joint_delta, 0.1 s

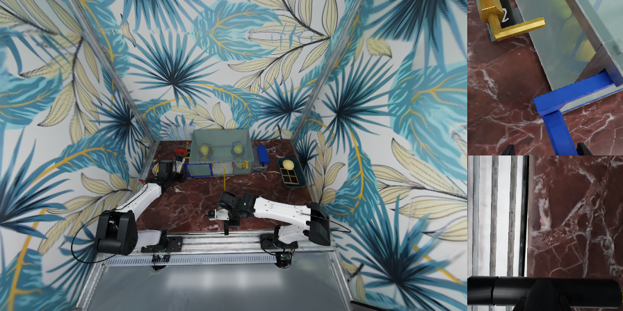R joints 69 77 57 -52 -8 -23, 88 -28 130, -2 35 -94, 100 4 -1, 24. L joints -6 77 44 -12 8 7, 366 237 127, 67 -23 -71, -32 -95 1, 47. Camera -105 -34 923, 60 -4 -80, -3 -100 3

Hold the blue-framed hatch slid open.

R576441460528534564476 L500500500500500500501
